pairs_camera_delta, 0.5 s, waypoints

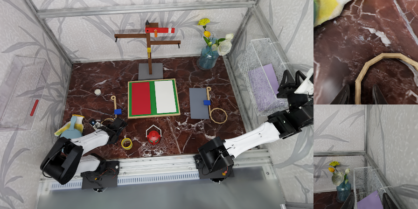R 500 -114 639, 9 -93 35, 99 7 -7, 40. L -312 162 1013, -51 -1 86, 59 -74 34, 34. Camera 987, -1 -45 -89

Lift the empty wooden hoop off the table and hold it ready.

R: position x=+0 y=+0 z=+0 grip=+1 | L: position x=-3 y=+2 z=+0 rotation rx=-0.4 ry=-0.8 rz=+0.0 grip=+1
